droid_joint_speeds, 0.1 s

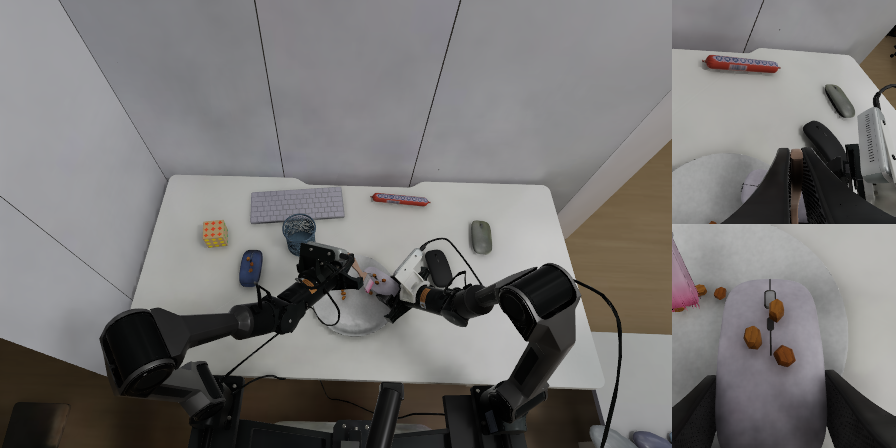R joints 28 105 -24 -27 -35 5, 268 -85 59, 44 57 -70, 79 -61 0, 56. L joints -53 81 -31 -32 -28 -4, 273 23 220, 70 -59 -40, -41 -79 45, 5. Camera -109 46 1029, 50 1 -86, 2 -100 0

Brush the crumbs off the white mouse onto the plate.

[0.00, 0.01, 0.10, -0.19, -0.13, 0.00, 0.85, 0.00, 0.00, 0.00, 0.00, 0.00, 0.00, 1.00]
